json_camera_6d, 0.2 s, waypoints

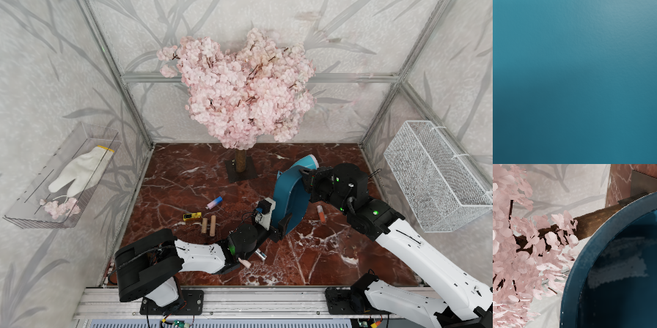R 177 27 709, -44 -40 80, -2 90 43, 4. L 114 157 752, 69 -54 49, 72 39 -58, 66. Camera 889, 0 -63 -77
{"right": {"position": [0.177, 0.027, 0.709], "rotation": [0.898, -0.172, 0.405, -0.023, 0.900, 0.434], "gripper": 0.004}, "left": {"position": [0.114, 0.157, 0.752], "rotation": [-0.119, -0.747, -0.654, 0.716, 0.392, -0.578], "gripper": 0.066}}

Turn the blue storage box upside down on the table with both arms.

{"right": {"position": [0.191, 0.042, 0.702], "rotation": [0.829, -0.178, 0.530, -0.213, 0.776, 0.593], "gripper": 0.000}, "left": {"position": [0.108, 0.152, 0.756], "rotation": [0.092, -0.576, -0.812, 0.738, 0.588, -0.333], "gripper": 0.026}}
